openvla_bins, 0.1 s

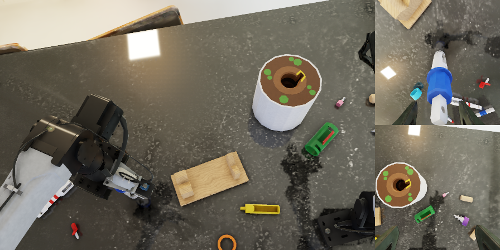R 370 -142 591, -3 -10 99, 97 -26 1, 92. L -162 114 700, 10 37 92, -40 86 -30, 52. Camera 844, -8 -38 -92

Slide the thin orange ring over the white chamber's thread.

128 128 128 128 128 128 255 129 129 130 128 129 129 144
